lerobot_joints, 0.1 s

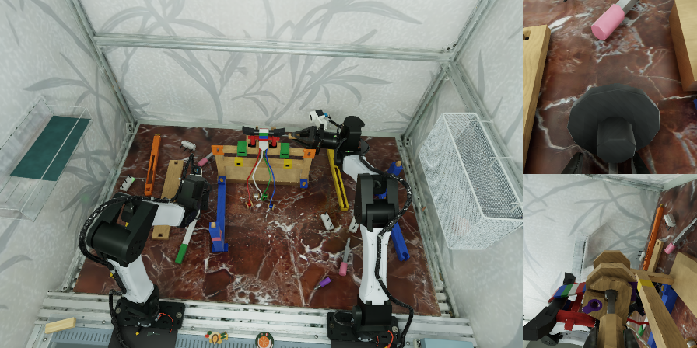R joints 4 141 105 36 -81 81, 542 -99 196, 8 100 2, 17 1 -99, 17. L joints -16 101 40 18 -19 -6, 406 239 23, 74 12 -67, 3 -99 -14, 34. Camera -155 -23 967, 57 3 -82, 6 -100 0
{"right_j1.pos": 4.0, "right_j2.pos": 140.7, "right_j3.pos": 105.4, "right_j4.pos": 36.3, "right_j5.pos": -81.4, "right_j6.pos": 81.1, "right_grip.pos": 19, "left_j1.pos": -16.0, "left_j2.pos": 100.9, "left_j3.pos": 40.5, "left_j4.pos": 17.6, "left_j5.pos": -19.0, "left_j6.pos": -6.4, "left_grip.pos": 37}

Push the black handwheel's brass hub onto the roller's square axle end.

{"right_j1.pos": 4.0, "right_j2.pos": 140.7, "right_j3.pos": 105.4, "right_j4.pos": 36.3, "right_j5.pos": -81.4, "right_j6.pos": 81.1, "right_grip.pos": 0, "left_j1.pos": -16.9, "left_j2.pos": 101.6, "left_j3.pos": 36.4, "left_j4.pos": 32.0, "left_j5.pos": -21.3, "left_j6.pos": -4.2, "left_grip.pos": 37}
